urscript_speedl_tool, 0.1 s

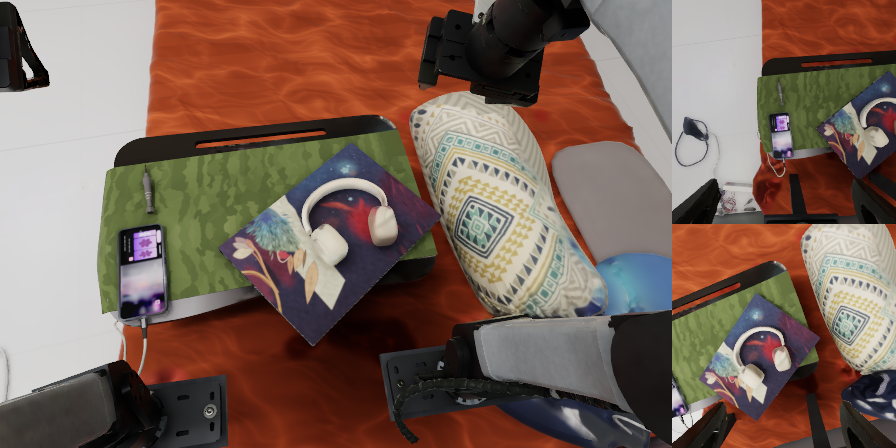R 169 346 351, -2 93 37, 99 8 -15, 79. L -285 272 259, -6 89 46, 99 0 13, 93. Camera 706, 6 90 43, 100 -7 0

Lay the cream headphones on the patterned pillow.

speedl(in_tool([-0.044, -0.072, 0.147, -0.18, -0.21, 0.64]), a=5) # right
rq_move(53) # right
speedl(in_tool([0.000, 0.000, 0.000, 0.00, 0.00, 0.00]), a=5) # left
rq_move(0) # left
